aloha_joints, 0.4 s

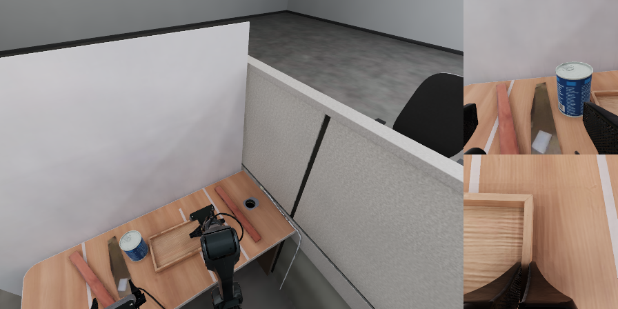R joints -18 95 -34 34 9 -44, 316 -207 24, 47 -1 -88, -3 -100 0, 8. L joints 4 1 -2 -6 19 12, 181 165 171, 97 8 -24, 6 -99 -11, 100. Camera -177 -71 973, 63 -36 -69, -49 -87 0
[0.067, 0.023, -0.031, -0.113, 0.337, 0.209, 1.00, -0.319, 1.652, -0.591, 0.587, 0.160, -0.760, 0.08]

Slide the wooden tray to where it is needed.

[0.067, 0.023, -0.031, -0.113, 0.337, 0.209, 1.00, -0.348, 1.676, -0.622, 0.620, 0.176, -0.815, 0.00]
